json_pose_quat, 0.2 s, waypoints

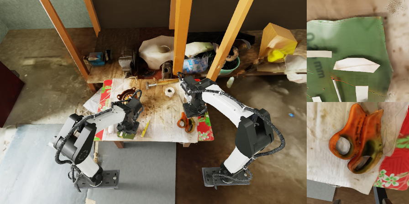R 271 -165 123, -1 0 -100, 18 -98 0, 40. L 232 157 29, 0 0 -100, -32 -95 0, 7. Camera -114 24 916, 51 0 -86, -2 -100 -2
{"right": {"position": [0.271, -0.165, 0.123], "rotation": [0.002, -0.996, -0.089, 0.006], "gripper": 0.040}, "left": {"position": [0.232, 0.157, 0.029], "rotation": [0.001, -0.987, 0.163, -0.001], "gripper": 0.007}}

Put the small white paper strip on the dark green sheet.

{"right": {"position": [0.271, -0.165, 0.122], "rotation": [0.000, -0.996, -0.090, 0.005]}, "left": {"position": [0.231, 0.159, 0.027], "rotation": [0.005, -0.987, 0.160, 0.001], "gripper": 0.003}}
